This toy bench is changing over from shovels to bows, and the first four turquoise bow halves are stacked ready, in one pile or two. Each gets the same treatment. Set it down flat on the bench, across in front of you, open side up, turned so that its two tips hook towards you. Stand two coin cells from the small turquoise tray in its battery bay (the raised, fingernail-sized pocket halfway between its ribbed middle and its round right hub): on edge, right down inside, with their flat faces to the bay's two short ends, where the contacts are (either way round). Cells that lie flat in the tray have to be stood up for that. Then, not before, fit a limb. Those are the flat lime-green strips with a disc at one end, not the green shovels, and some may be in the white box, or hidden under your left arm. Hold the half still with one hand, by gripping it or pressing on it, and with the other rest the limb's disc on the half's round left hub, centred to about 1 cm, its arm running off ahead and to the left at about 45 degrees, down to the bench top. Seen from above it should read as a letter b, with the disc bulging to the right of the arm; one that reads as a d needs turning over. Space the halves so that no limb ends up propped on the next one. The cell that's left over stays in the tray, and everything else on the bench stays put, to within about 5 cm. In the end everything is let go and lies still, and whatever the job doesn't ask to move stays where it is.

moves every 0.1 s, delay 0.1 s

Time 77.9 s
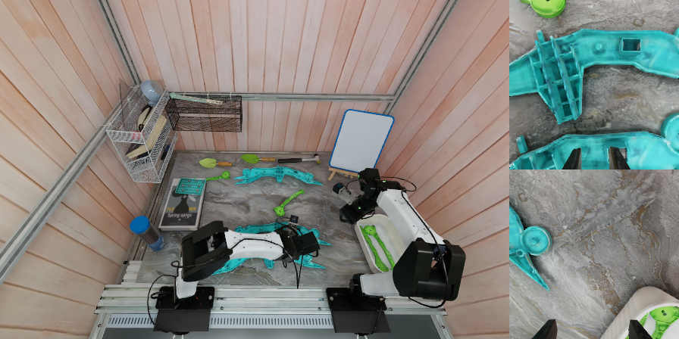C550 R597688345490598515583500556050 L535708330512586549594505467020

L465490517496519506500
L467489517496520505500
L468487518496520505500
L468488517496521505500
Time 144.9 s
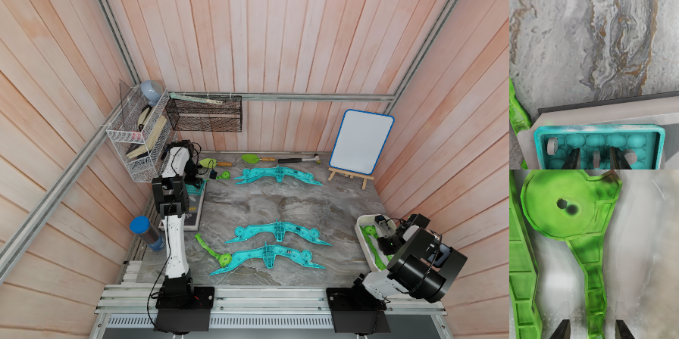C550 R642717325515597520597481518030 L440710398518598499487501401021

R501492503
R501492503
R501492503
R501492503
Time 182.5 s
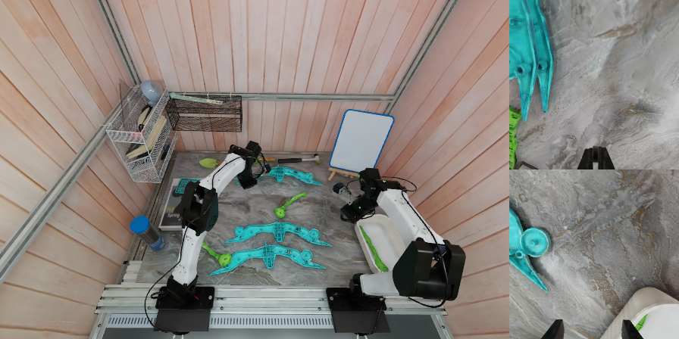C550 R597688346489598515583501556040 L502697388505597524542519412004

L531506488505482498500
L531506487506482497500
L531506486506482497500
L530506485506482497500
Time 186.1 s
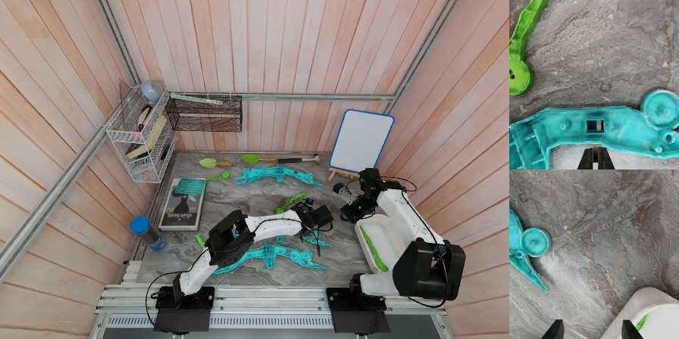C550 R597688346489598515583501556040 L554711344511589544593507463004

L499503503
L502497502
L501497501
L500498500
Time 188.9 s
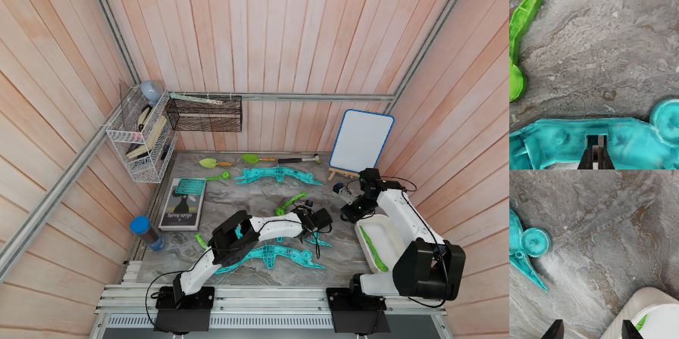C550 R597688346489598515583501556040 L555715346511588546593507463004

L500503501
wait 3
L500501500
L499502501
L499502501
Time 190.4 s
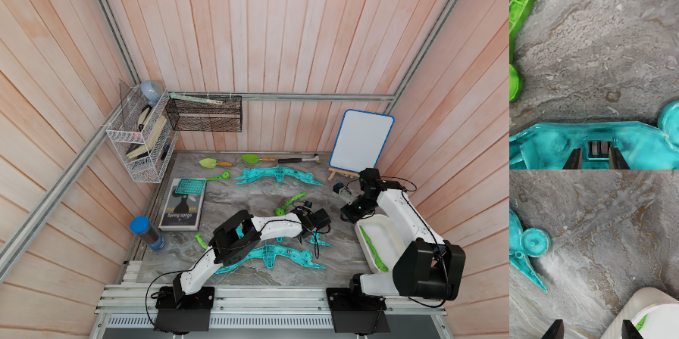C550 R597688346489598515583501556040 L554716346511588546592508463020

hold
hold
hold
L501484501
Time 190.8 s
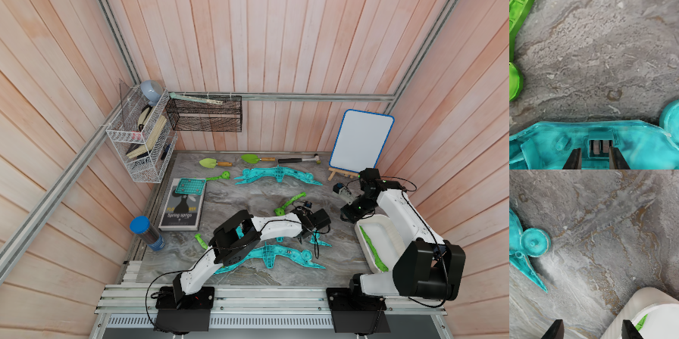C550 R597688346489598515583501556040 L554717346510589545592508463020

L501470501
L497471515499505500509
L490479528496509501509
L486487530495510501505
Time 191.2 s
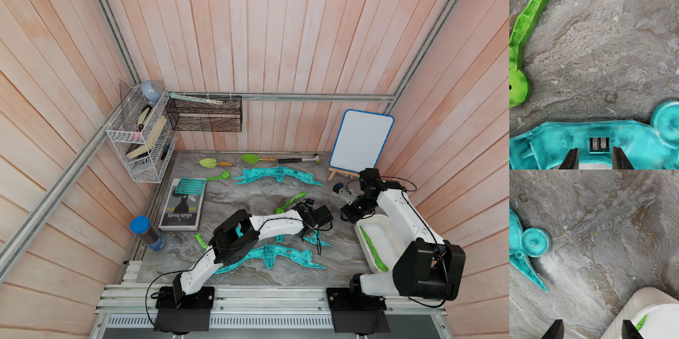C550 R597688346489598515583501556040 L554712349511589544591509460028

L486488533494513501500
L490491531492517501500
L495493523493517501500
L495498524492517501500
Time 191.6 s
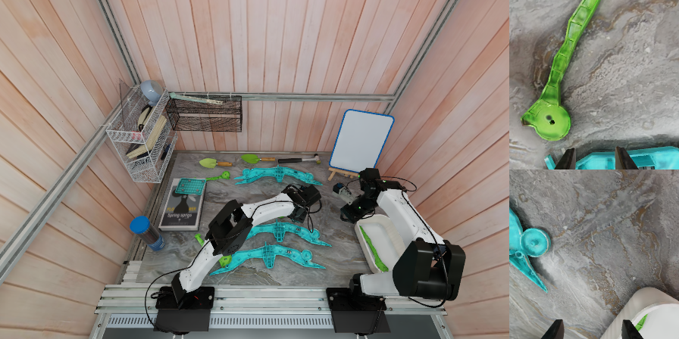C550 R597688346489598515583501556040 L549708363514591538587507451029

L492502522491517502500
L493501522492517502500
L495500512494513501500
L496499507494511501500
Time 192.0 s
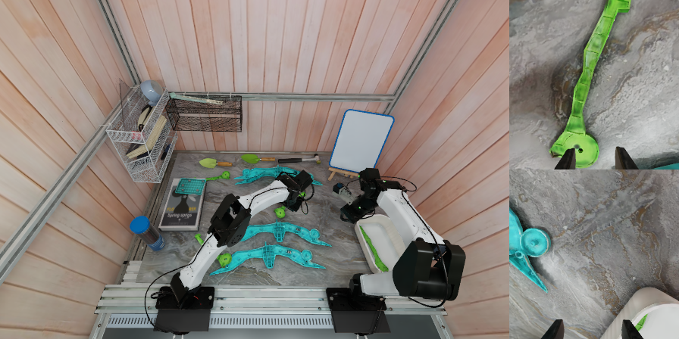C550 R597688346489598515583501556040 L546708372515594532581506442029

L499499505494510501500
L500498507495510500500
L498500505495508500500
L495500505495507501500
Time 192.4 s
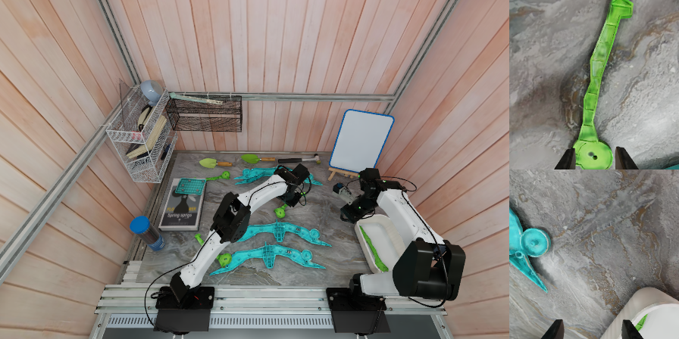C550 R597688346489598515583501556040 L545708376516595526575505434029

L497499505496506500500
L499499503496506500500
L499500501496505500500
L500500503497505499500
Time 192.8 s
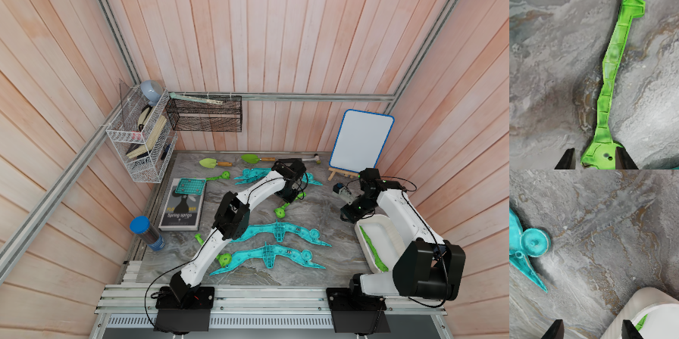C550 R597688346489598515583501556040 L544708379516596524572505431029

L500500500497504499500
L501500498497503499500
L502499497
L504499497
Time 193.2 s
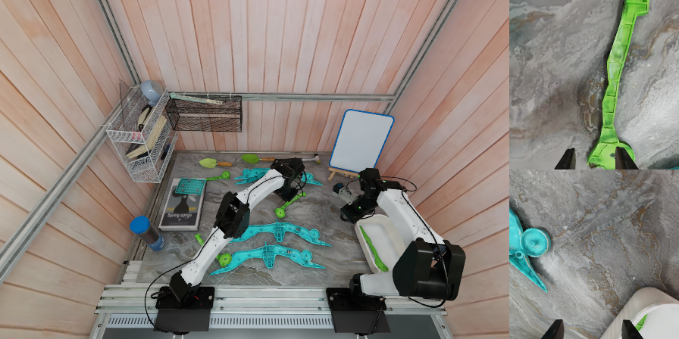C550 R597688346489598515583501556040 L543708380516596522571504429029

L503500497
L504499498
L503499499
L503499499
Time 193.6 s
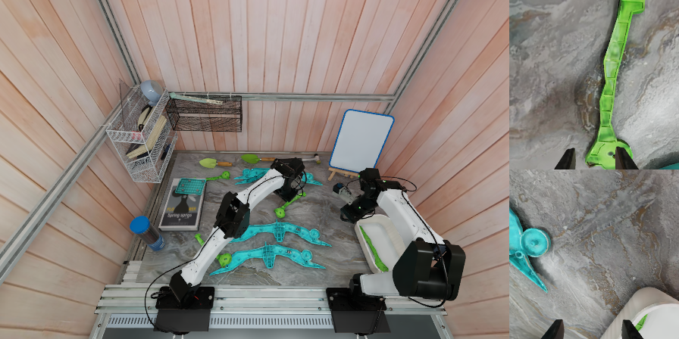C550 R597688346489598515583501556040 L543708379517596520570503429029

hold
hold
hold
hold
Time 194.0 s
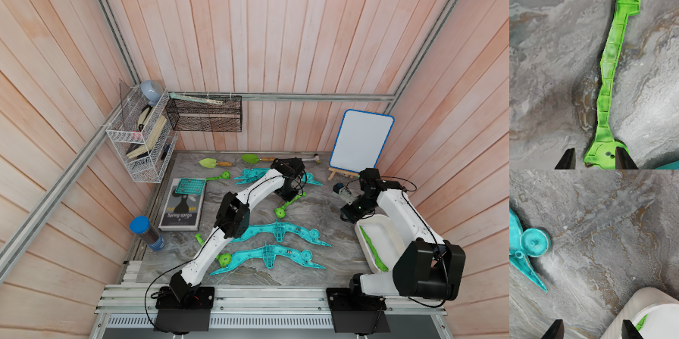C550 R597688346489598515583501556040 L543708379517596520570502429029

L507511502502504499500
L512520504503507498500
L515527505503509497500
L514525505503509497500
L512522504503507497500
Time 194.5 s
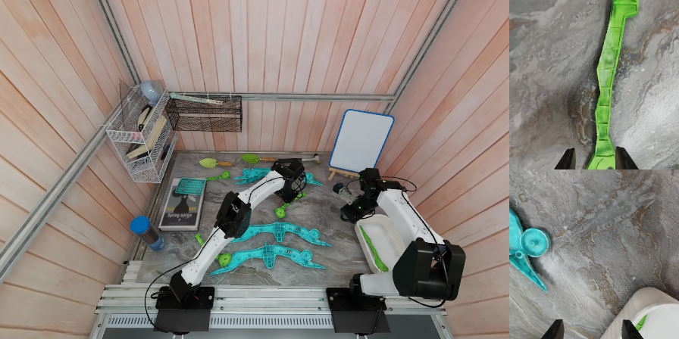C550 R597688346489598515583501556040 L545713380519596520566502425029

L510518503503505497500
L508515502502503498500
L506512502502502498500
L505511502502502498500
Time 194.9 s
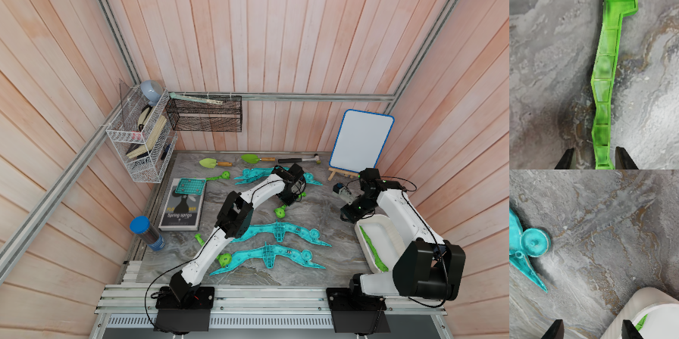C550 R597688346489598515583501556040 L547718381522595521563502423029

L504513500
L504510500
L504507501
L503508500
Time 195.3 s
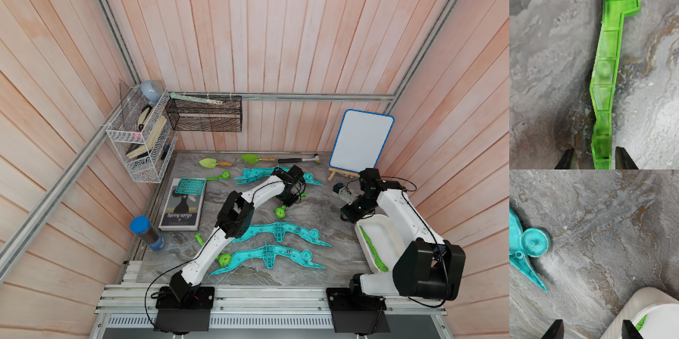C550 R597688346489598515583501556040 L548720382523595521563502422029

L502509499
L501508498
L501506498
L501505498
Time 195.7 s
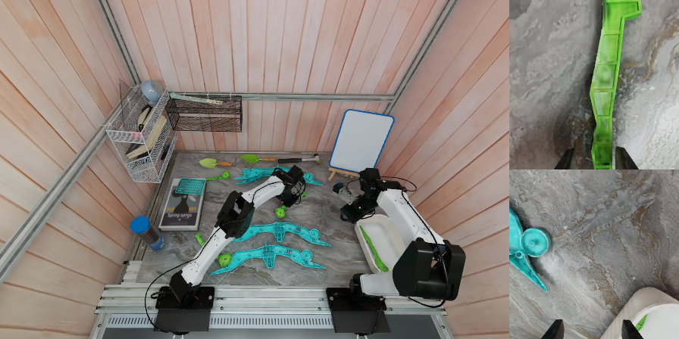C550 R597688346489598515583501556040 L548721382523595522563502422029

L501506498
L501504498
L501504498
L501502499
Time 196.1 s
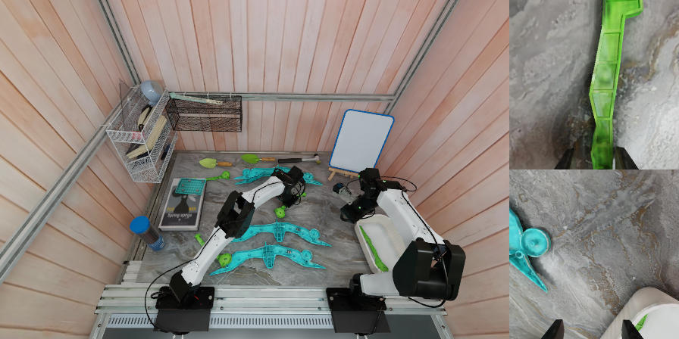C550 R597688346489598515583501556040 L548723381523595521562502422029

hold
hold
hold
hold
L501499500500500500471
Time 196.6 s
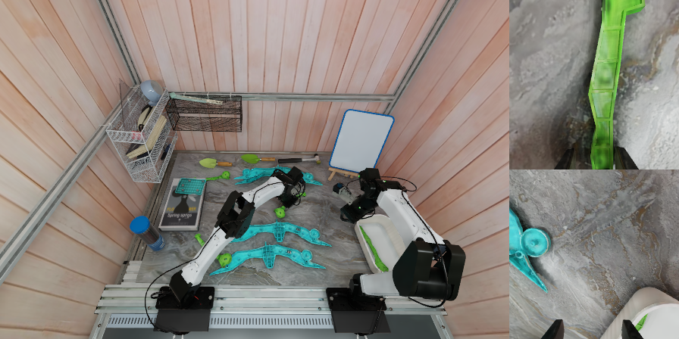C550 R597688346489598515583501556040 L548723381523595521562502422029

L501499500500500500471
L501499500500500500485
L501499500500500500485
L500499500500500500485
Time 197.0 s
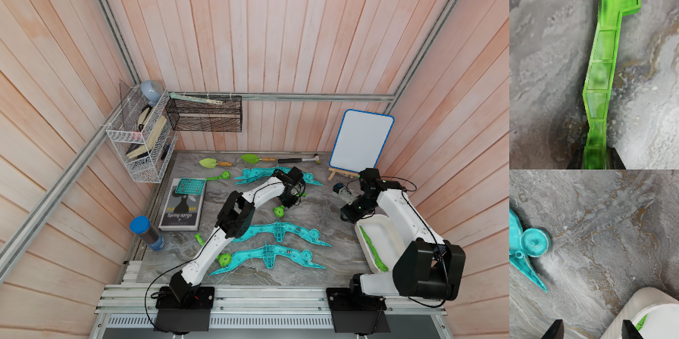C550 R597688346489598515583501556040 L548723381523595521562502422016

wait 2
L500484500
L500469500
L500456500
L497467497
L485475489497494503490
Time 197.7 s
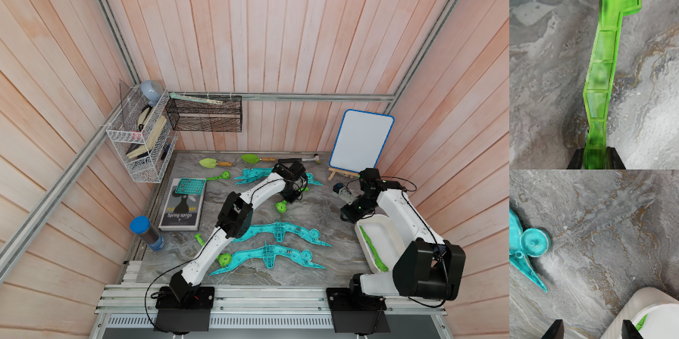C550 R597688346489598515583501556040 L551710384527593525562503422016

L474483481494489504490
L471475481495485504490
L472451486500482500490
L475436491504480497490
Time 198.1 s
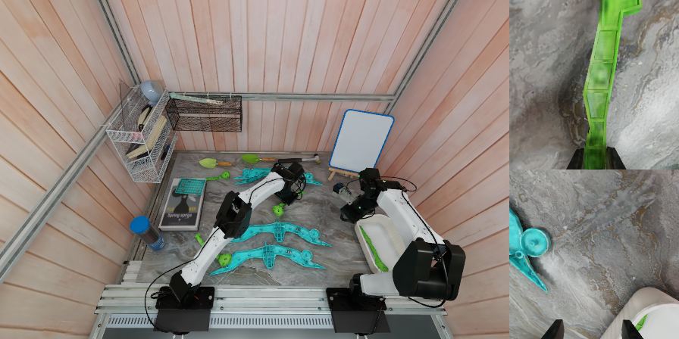C550 R597688346489598515583501556040 L544711378519597518569500428016

L473440490504480498490
L470447489502478499490
L465456487501477500490
L468467487500479501490
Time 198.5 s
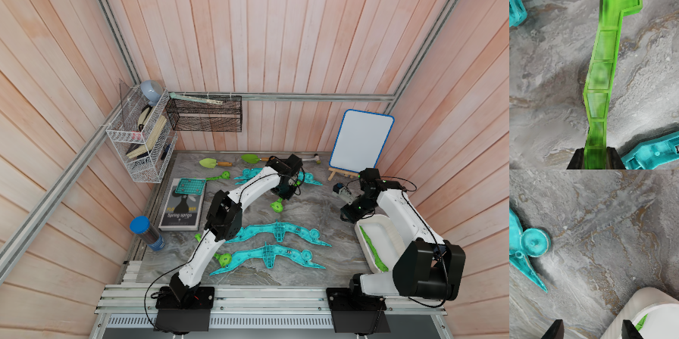C550 R597688346489598515583501556040 L538696375518596523580499441016

L464468485500478501490
L462466485501475501490
L456469482501472501490
L455471482501470501490
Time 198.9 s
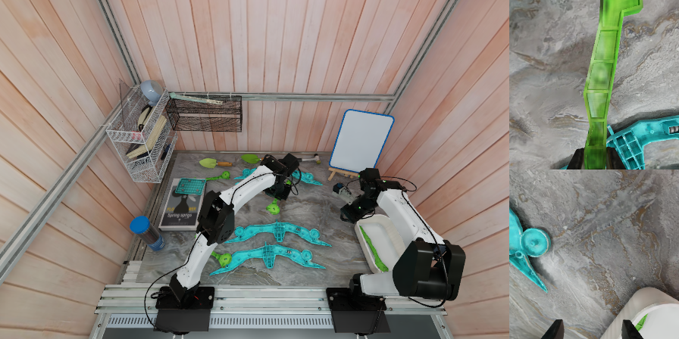C550 R597688346489598515583501556040 L529690369512597523590500457016

L454477482502470501490
L453483484502469501490
R485497498500504500520 L455487486502471501490
R471494496500508500520 L459487489502473500490
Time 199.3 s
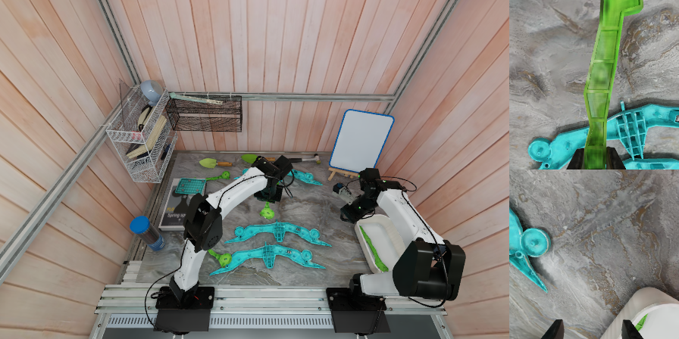C550 R597688346490598515583501555049 L518687363504597523598501481015

R462493495500511500511 L464486491503476500490
R460490493501515500500 L465487490503477500490
R462489493502519499500 L464487489503477501490
R465488494502519499500 L464488489503478501490
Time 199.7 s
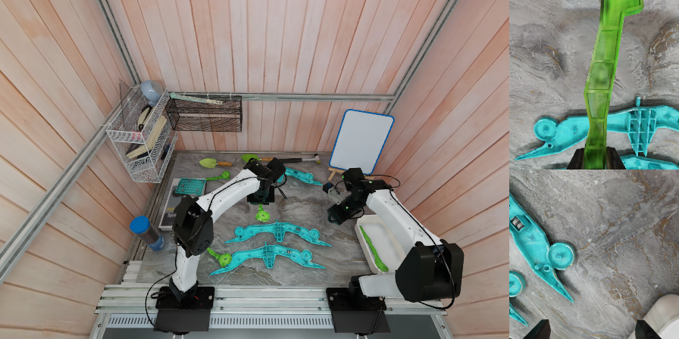C550 R583687344491599514587501550060 L511686360500597523600500501015

R464491496502520500500 L462490488502477502490
R463492498502521500500 L461492487502477502490
R466495499502520500500 L463493487502478502490
R466502500502520500500 L462497486502478502490
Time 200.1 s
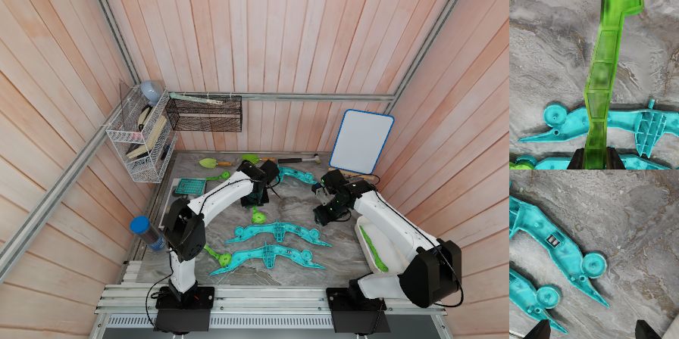C550 R569685342492599515592501539060 L503686357495597522598500520015

R466508500502520499500 L461501485502477502490
R468510501502518499500 L463502487502479502490
R466513503503518500500 L465507488503479502490
R466516505504518500500 L466510489503478502490
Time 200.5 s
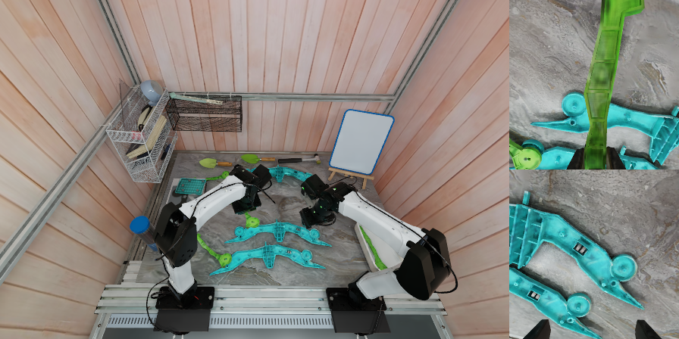C550 R559689339496599513597500526060 L495689353490598518593502537015

R466516505505516501500 L466512489503479502490
R465519505505516501500 L466515490504479501490
R466519506506516501500 L467518490504479501490
R467520506505515501500 L469518490504480501490
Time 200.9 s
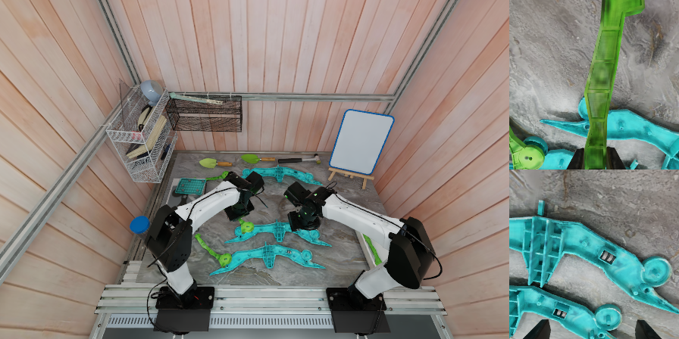C550 R548696338499599513599499514060 L486696348486598514585504553015

R476513507505512501500 L477511495505485501490
R479509508506511502500 L479508497505486501490
R481506508506510502500 L481506497505488501490
R481507506505508501500 L479507496504488502490
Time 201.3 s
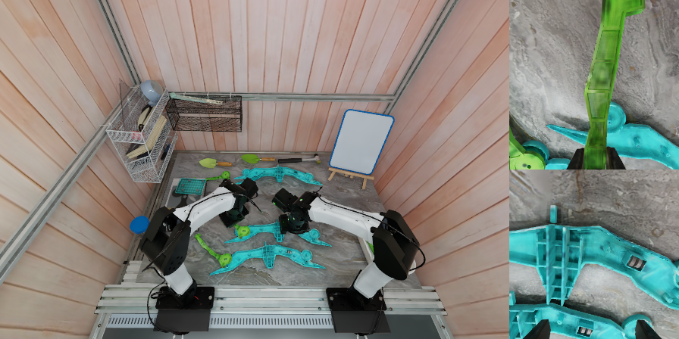C550 R541701338500599514600499505060 L482702346485598512578504563015

R482507506504507500500 L480506495504489502490
R486506506504506500500 L481504496504491502490
R488504506504505500500 L482502496504492502490
R490504505504504500500 L483501497504492503490
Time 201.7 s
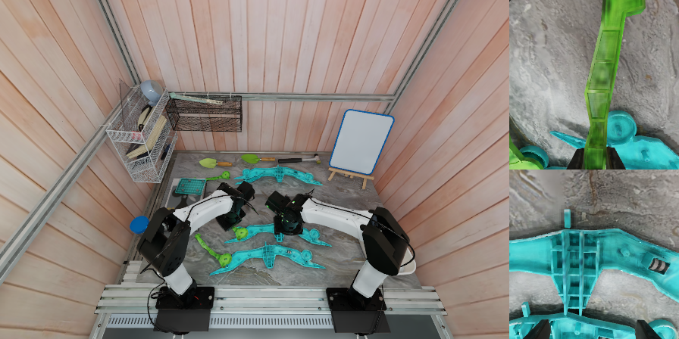C550 R537704338500599514600499500060 L480705345484598511574504567015

R490503505504504500500 L483501497503493503490
R490504504504504500500 L483501496503493503490
R491503504504503500500 L483501496503493503490
R493502505504502499500 L485499496503495503490
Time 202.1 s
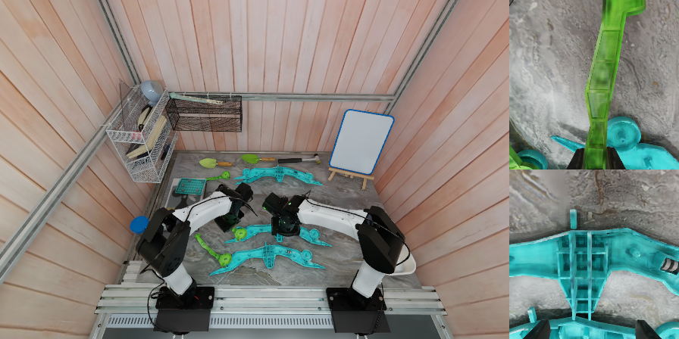C550 R535706338501599515600500497060 L478707345484598511570504571015

R495500506504502499500 L486496498503496503490
R496499506504501499500 L487495498503496503490
R497499505503501499500 L487495498503496503490
R498499504503501499500 L487495498503497503490
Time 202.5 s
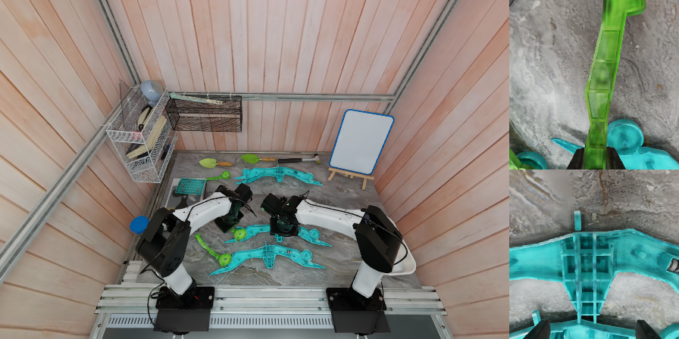C550 R534706338501599515600500496060 L478708345484598511570503572015

R498499504503501499500 L487495497503497503490
R498499503 L489495498502498503490
R499500503 L492497498
R500500502 L495500498
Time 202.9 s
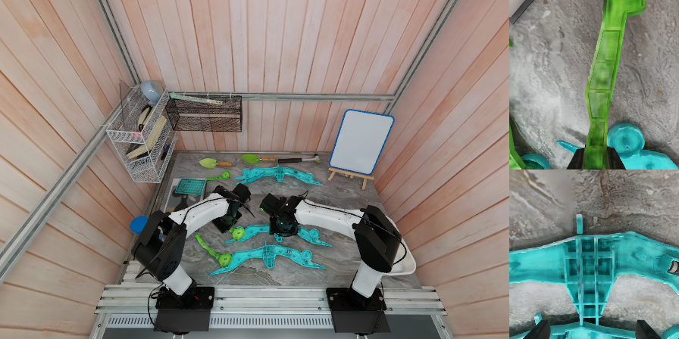C550 R533706339502598517600499495060 L475706345482597514568502573015

L497501497
L498501497
L499501498
hold
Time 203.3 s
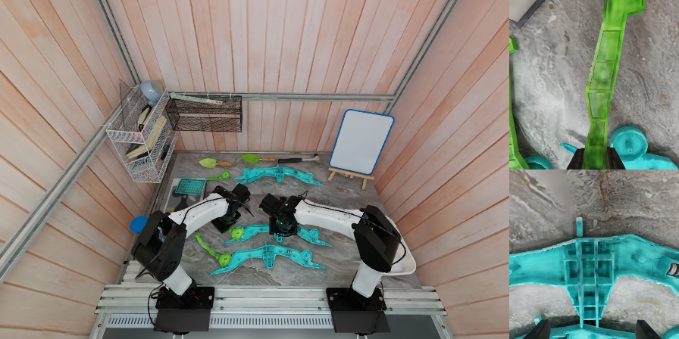C550 R533706339502598518600499495060 L474706344481597513568503573015

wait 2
R499511498500499500508 L500505506499499499490
R498520496500499500508 L500509511499498498490
R498527495499499500505 L500511514499497498490
R500529493 L504513515499498498490
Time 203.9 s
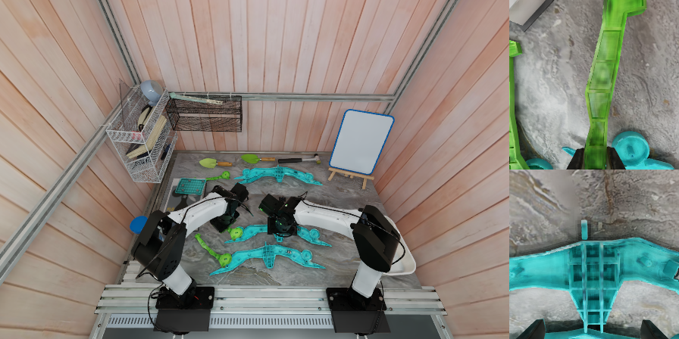C550 R532709339501598519600500495067 L472708346480597512565504576015

R500519495 L507509513
R499514497 L508507515500500497490
R499512497 L508506516501500496490
R501514496 L508508517500500496490
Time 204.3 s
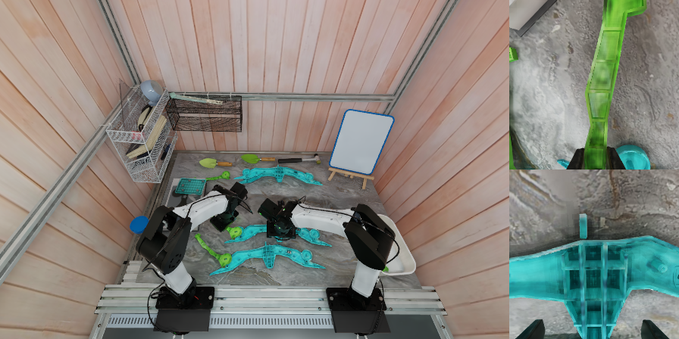C550 R532713339501598519600500495068 L472710348479597511563505577015

R503516495 L508509515500500496490
R503515495 L509508515500500496490
R502514495 L509508515500500496490
R502514495 L509507515500500496490
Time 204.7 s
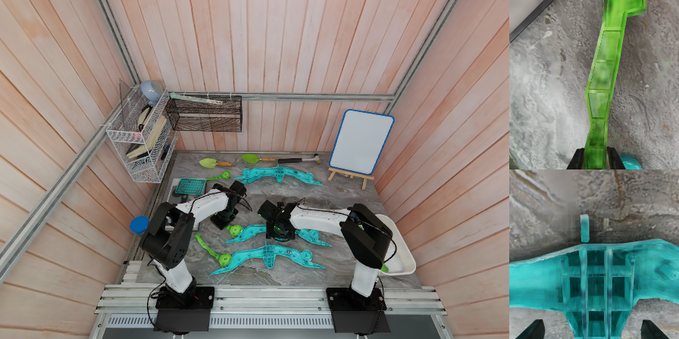C550 R532716339501598519600500495068 L471712350480597510562505578015

R503511495 L509506512500501496490
R503509495 L509505510500502496490
R504507495 L509503508500502497490
R504506495 L509503507500502497490
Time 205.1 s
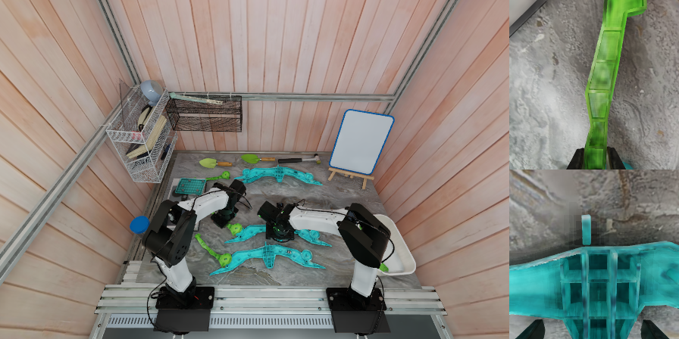C550 R531717339501598519600500495068 L472713352480598509562505579015

R504506495 L508503507500501497490
R504506495 L508503507500501497490
R504506495 L507503506
R502504496 L505502504
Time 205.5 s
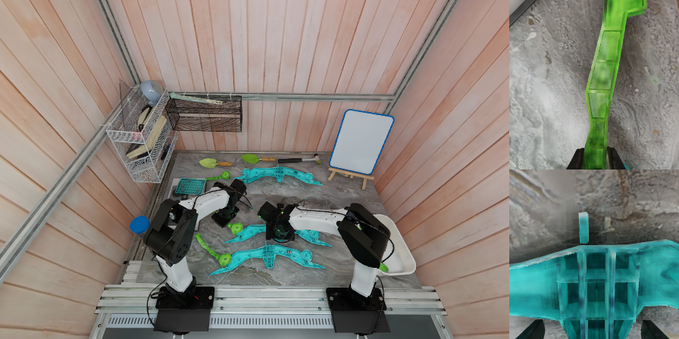C550 R532718338502598518600499495068 L473713353482598509562504578015

R501502497 L503500502
L501500501
hold
hold
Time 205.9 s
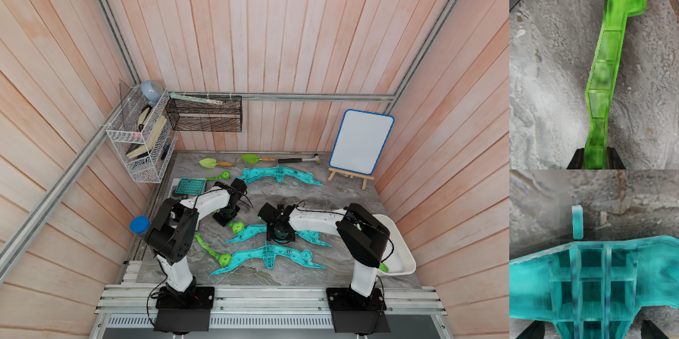C550 R533719338502598518600499496068 L474713353483598510563503578015

hold
R499500499500500500487
R499499500500500500487
R500499500500500500493 L499501499
hold
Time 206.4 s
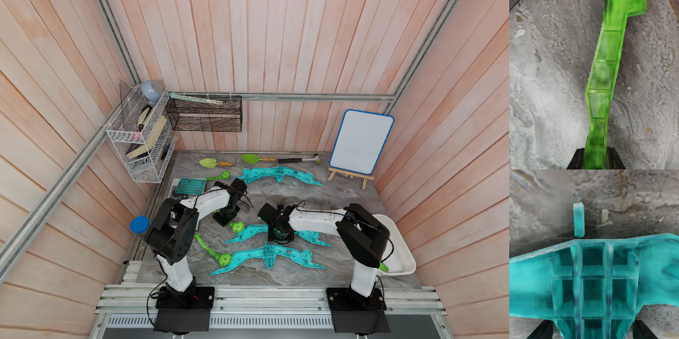C550 R532719338502598518600499496056 L474713353483598510563503578015

L499502499
L499502499
R500499501501500501494 L499506499
R500499501501500501494 L499510498
L499511498
R500499501500500500494 L498512497
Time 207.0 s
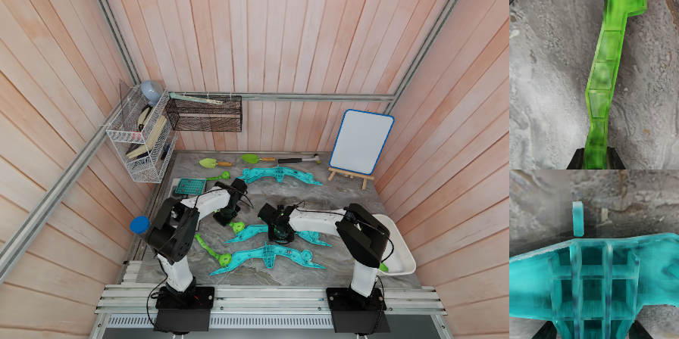C550 R532719337502598518600499496050 L474715354484598510563502578015

R500498501500500500494 L498512497
L498513496
R499498501 L498511496
R499498501501500501491 L498509496
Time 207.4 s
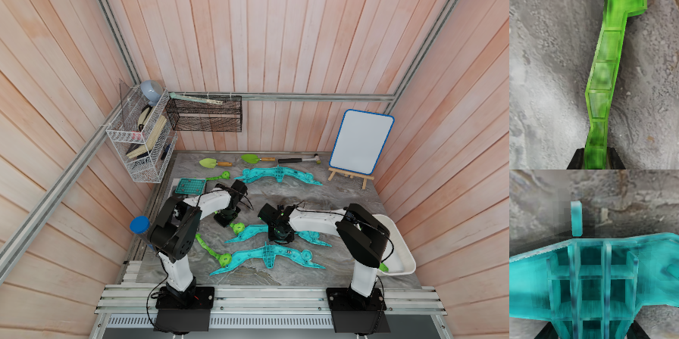C550 R532719337502598518600499496047 L474718354484598510563503578015

R499498501501500501491 L498508497
R499498501501500500492 L498507496
L497506495
L497505495
